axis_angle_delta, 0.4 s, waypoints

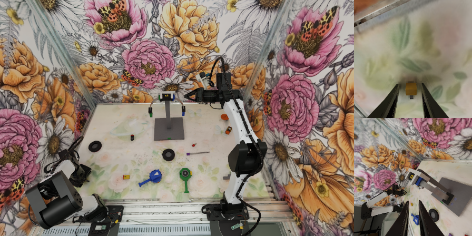R 436 -120 362, 30 90 -30, 52 -42 -74, 20. L 161 447 15, 7 19 -98, 93 -36 0, 43. Camera -140 -58 887, 64 -1 -77, -1 -100 0

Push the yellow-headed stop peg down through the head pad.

right position: 0.0 0.0 0.0; rotation: -0.77 0.63 -0.13 0.1; gripper: 2.0
left position: 0.0 0.1 0.0; rotation: 0.71 -0.70 0.08 0.1; gripper: 0.0
